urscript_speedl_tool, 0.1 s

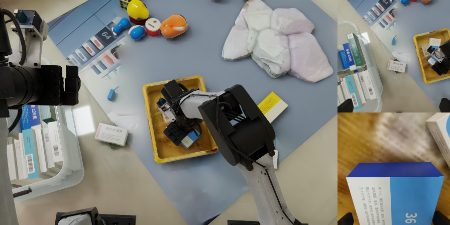R 56 934 270, 0 100 -3, 71 2 71, 86. L -221 483 236, 2 88 47, 100 0 -4, 95. Camera 971, 0 94 34, 100 -1 0

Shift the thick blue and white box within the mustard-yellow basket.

speedl(in_tool([0.000, 0.000, 0.000, 0.00, -0.02, 0.00]), a=5) # right
rq_move(37) # right
speedl(in_tool([0.000, 0.000, 0.000, 0.00, 0.00, 0.00]), a=5) # left
rq_move(0) # left
